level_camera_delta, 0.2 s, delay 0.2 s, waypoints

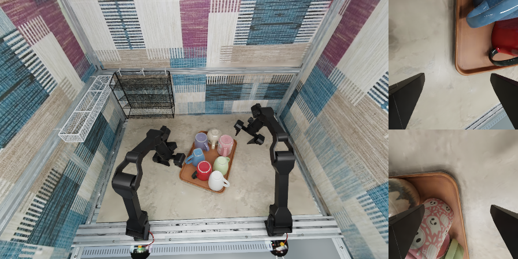R 274 814 592, -36 93 4, 81 33 -49, 81. L -129 817 418, 35 92 -16, 87 -38 -32, 80. Camera 897, -2 77 64, 100 2 0

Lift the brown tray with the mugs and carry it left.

done
